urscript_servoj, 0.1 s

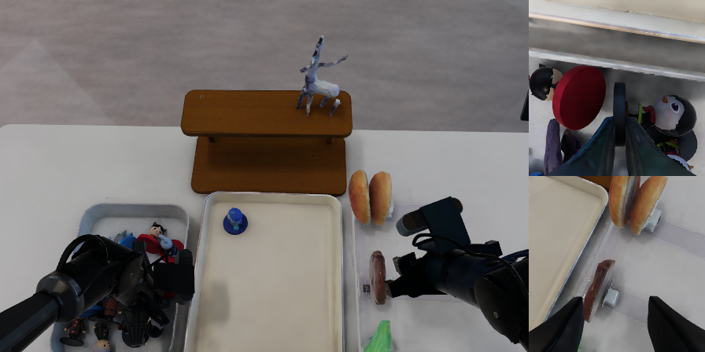R joints 23 72 -53 0 41 0, 297 -177 185, 50 23 -83, 41 -91 -1, 42. L joints -20 91 -46 4 43 60, 264 222 49, 11 1 -99, -98 -13 -11, 7. Camera 5 -12 866, 52 7 -85, 6 -100 -4
servoj([0.4070, 1.2643, -0.9215, 0.0019, 0.7214, -0.0024]) # right
rq_move(148) # right
servoj([-0.3525, 1.5965, -0.8076, 0.0779, 0.7489, 1.0432]) # left
rq_move(237) # left

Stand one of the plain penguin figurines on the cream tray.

servoj([-0.3499, 1.5931, -0.8049, 0.0797, 0.7239, 1.0434]) # left
rq_move(255) # left
